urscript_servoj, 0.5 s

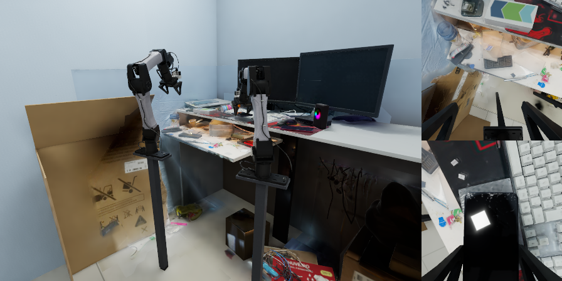R joints 31 114 114 -66 -4 -14, 399 -55 200, 30 26 -92, 71 -70 3, 77. L joints 12 77 99 -83 6 12, 282 354 317, 48 2 -88, -2 -100 -3, 92. Camera -828 -527 450, 83 46 -31, 48 -88 -2
servoj([0.5360, 1.9926, 1.9915, -1.1514, -0.0634, -0.2475]) # right
rq_move(42) # right
servoj([0.2041, 1.3436, 1.7309, -1.4501, 0.0997, 0.2092]) # left
rq_move(0) # left

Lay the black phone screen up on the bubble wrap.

servoj([0.4903, 2.0619, 2.0254, -1.1095, -0.2120, -0.4683]) # right
rq_move(155) # right
